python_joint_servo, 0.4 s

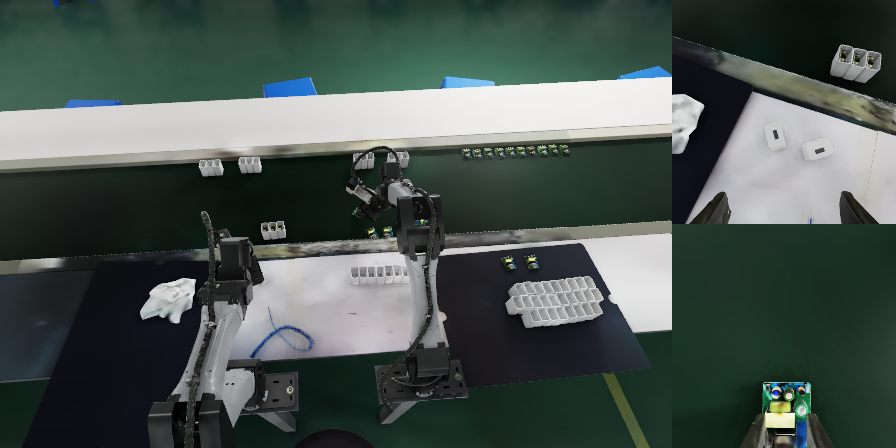R joints 0 148 109 -29 -28 -47, 558 -121 2, 34 47 -82, 80 -60 -1, 25. L joints -2 55 34 -30 -14 -16, 269 232 178, 62 22 -75, 33 -94 -1, 66. Camera -157 8 984, 56 -3 -83, -7 -100 -1
right.servo_j([0.001, 2.586, 1.907, -0.502, -0.486, -0.826])
right.gripper.move(0.025)
left.servo_j([-0.031, 0.962, 0.601, -0.529, -0.244, -0.281])
left.gripper.move(0.066)

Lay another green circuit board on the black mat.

right.servo_j([-0.029, 2.321, 1.713, -0.468, -0.486, -0.823])
right.gripper.move(0.000)
left.gripper.move(0.067)
